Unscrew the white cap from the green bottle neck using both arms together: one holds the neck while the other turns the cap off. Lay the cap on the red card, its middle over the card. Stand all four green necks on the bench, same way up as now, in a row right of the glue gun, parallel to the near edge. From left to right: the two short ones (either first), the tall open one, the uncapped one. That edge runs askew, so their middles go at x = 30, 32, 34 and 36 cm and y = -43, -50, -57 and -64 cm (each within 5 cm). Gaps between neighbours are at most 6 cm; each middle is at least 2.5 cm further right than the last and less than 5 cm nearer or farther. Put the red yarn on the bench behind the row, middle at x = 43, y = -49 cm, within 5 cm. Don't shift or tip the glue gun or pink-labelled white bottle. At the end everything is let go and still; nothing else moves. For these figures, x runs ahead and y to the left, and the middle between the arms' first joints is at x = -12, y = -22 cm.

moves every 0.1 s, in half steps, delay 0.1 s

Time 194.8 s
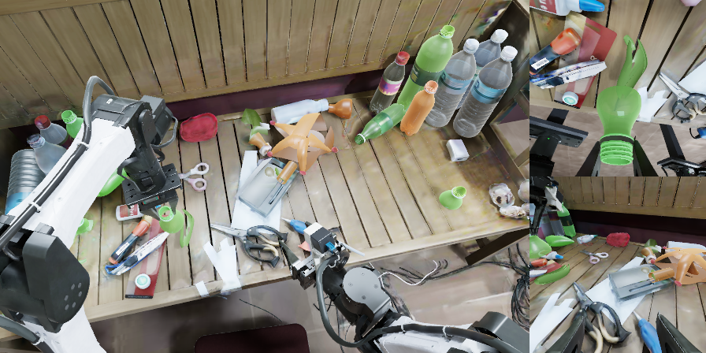C561 R506673312439514578579500561062 L455671323510597479589501545026

R367516515500472500500 L649516515490440497500
R404518529500484498500 L617516514490450499500
R432520532498490498500 L591516511492460499500
R461518524498494496500 L558516507492472499500
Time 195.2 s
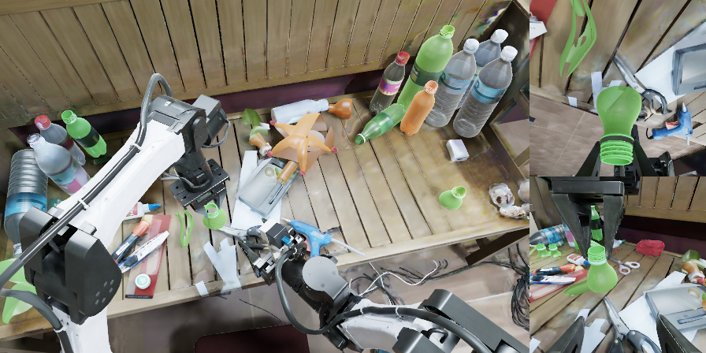C561 R491674315431513571572500570062 L473672324514597481578501563026

R476514513 L536514506494482499500
R485514506 L524514505494490499500
R487516507 L524514505494494499500
R487516507 L522514505494496499500
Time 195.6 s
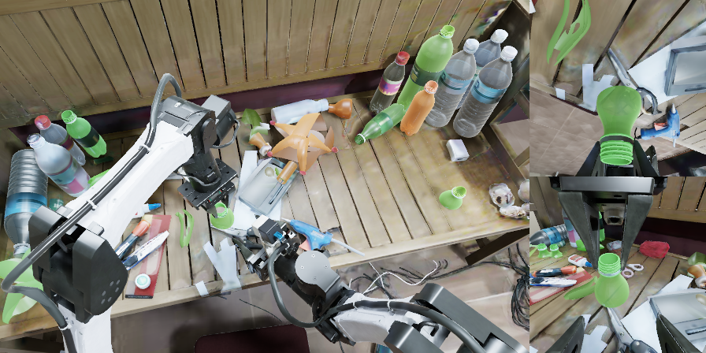C561 R488674316430513570570500571062 L476672325516597482572502570026

R487516507 L522514505
R491512505 L516512498
R494506501 L510506497
R496502502 L504500498
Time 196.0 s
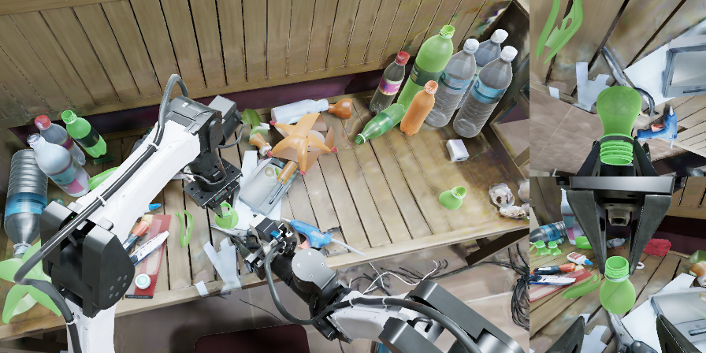C561 R487676317430515570570500571062 L478674325516597480571503570026

hold
hold
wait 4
R486498513
R473496525
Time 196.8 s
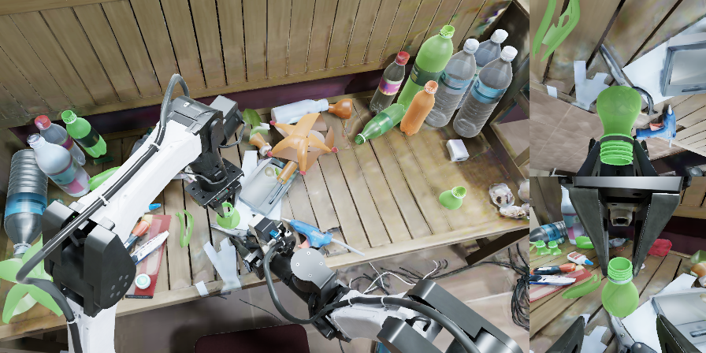C561 R487676318430515569570500571062 L479674325517597480571503571026

R464496536
R461498540
R463502538
R468504534
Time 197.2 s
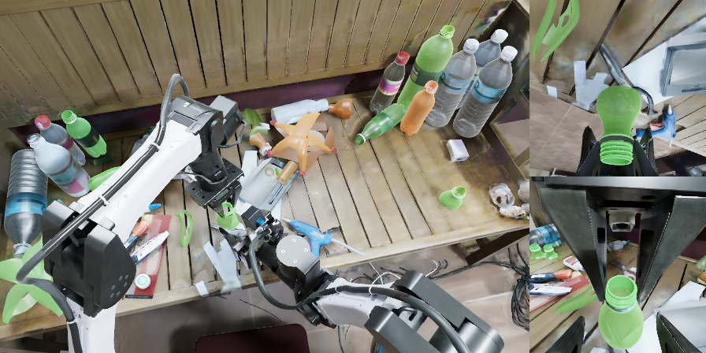C561 R479676324430515569570500571062 L479674325517597480571503571026

R482502520
R493500509
R500500502500502500495
R500500502500502500495
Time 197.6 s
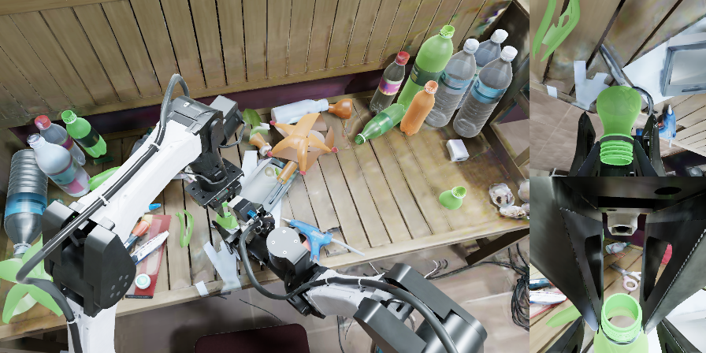C561 R477677327429515569570500571061 L479674325517597480571503571026

R500502502500502500490
R500502502500502500490
R502500500500500500490
R502498500500500500490
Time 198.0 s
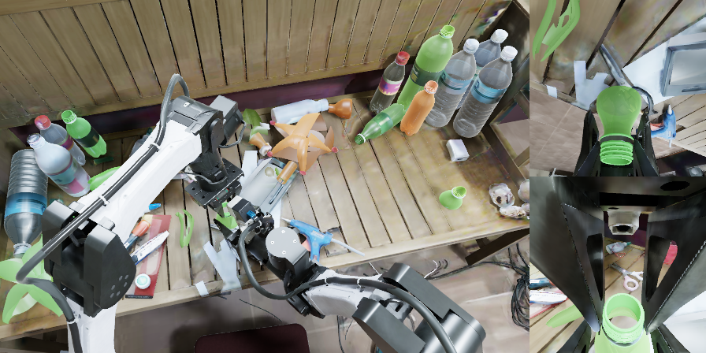C561 R477677327429515569570500572047 L479674325517597480571503571026

R502498500500500502490
R502498500500500502490
R502498500500500500490
R502498500500500500495
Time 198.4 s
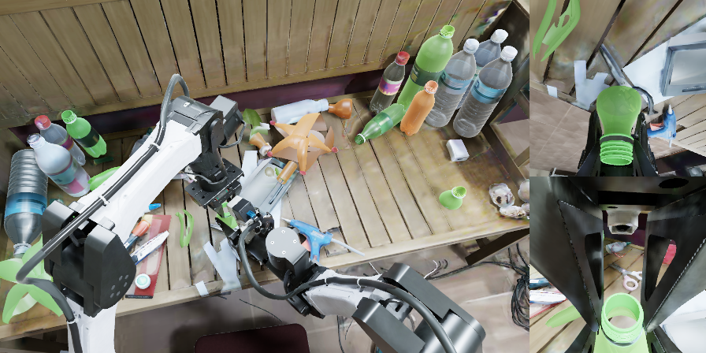C561 R477677327430515569570500571042 L479674325517597480571503571026

R502498500500500500495
R502498500500500500495 L500500500502500500516
R502498500500500500505 L500500500500500500516
L498500498500500500510
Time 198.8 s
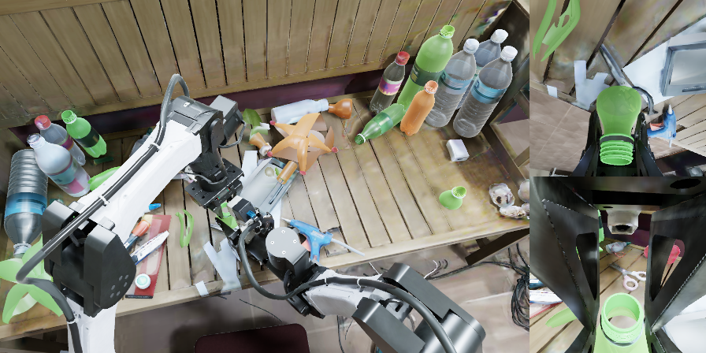C561 R477677327430515569570500571042 L479674325517597480571503571036

hold
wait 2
L494480503
L487462511
R521498490 L477464538512488497505
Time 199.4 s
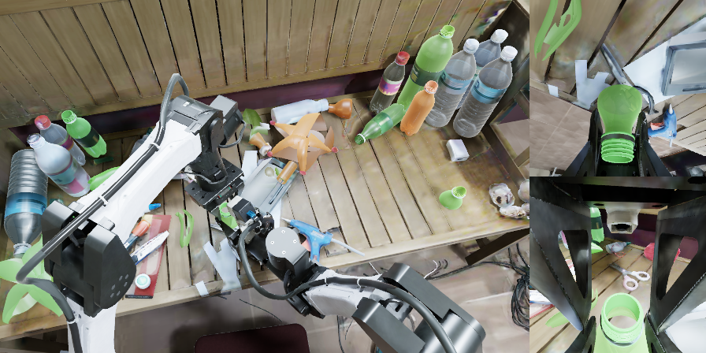C561 R477677327430515569570500571042 L479671325516596479571503570042

R541498481 L471480559525476497505
R577490477500506500500 L455498573532458498509
R608468490502514502500 L443502570536446500507
R635452514502526502500 L440496565538440502510
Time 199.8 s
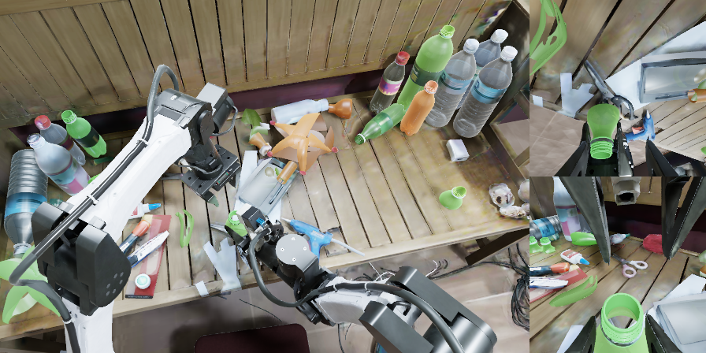C561 R484680323431518570571500571042 L477672335521598494564491577051

R646448527502532502500 L438492563538436502507
R653458532500536500500 L436496565538434502510
R660474531498540500500 L434502565538432500507
R662486527498542500500 L432504565538432500510
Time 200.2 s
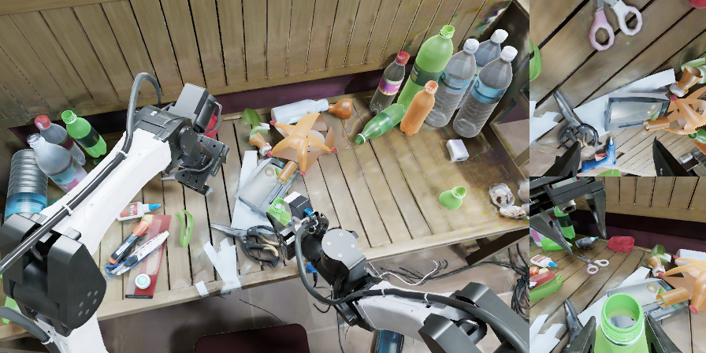C561 R511672329445518582583500556042 L471673349521594527537466587065

R664494525498544500500 L430502562538432500507
R666500524498546500500 L428502564538432500510
R666500524498548500500 L424500566540430501507
R667500522498548502500 L421504571538432500509
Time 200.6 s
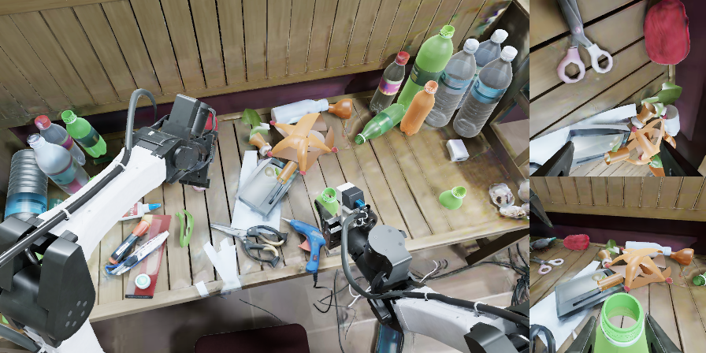C561 R537671334466519592594499535042 L465676362511584553510446584078

R667500522498548502500 L418510577538434500506
R667502520498548502500 L424530580528446501506
R665502517498546502500 L426562578514456504500
R665502515498546502500 L440570561502470504500
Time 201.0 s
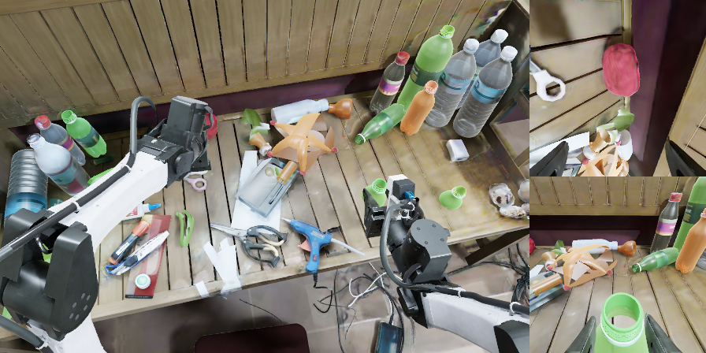C561 R565671339490520597599499510042 L458678375497572569489431572087

R663502517498546502500 L453544555502480502500
R645522519500542502500 L471502543508488499500
R630542523502538502500 L480482532510492499500
R585582516498524502500 L482484520508492499500
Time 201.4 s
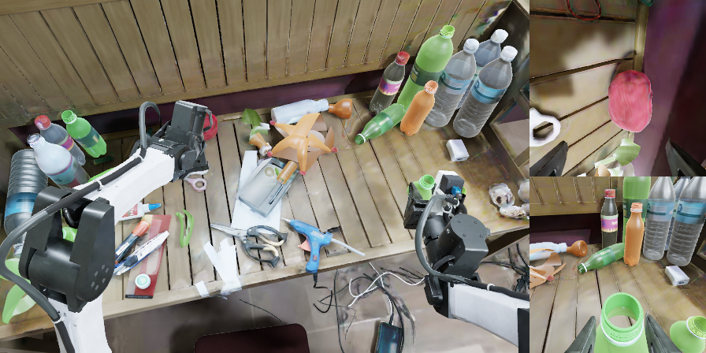C561 R587673341510521597600499490042 L454686380493574567486432572087

R547602508498516502500 L482488516506492501500
R518594502498508502500 L482490516504492500500
R512586497496506504500 L482490516504494500500
R512564497498506502500 L484494512504494500500
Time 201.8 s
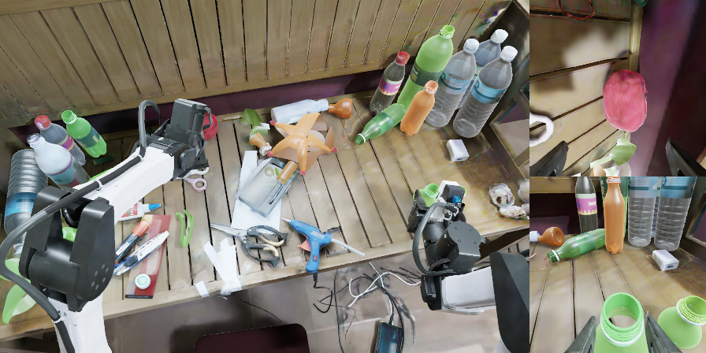C561 R593687343516520597599499484042 L454684381492572569485431571087

R512554497498506502500 L487500505
R512534497498506502500 L496502502
R512516501500506502500 L498502500
R512504501502506502500
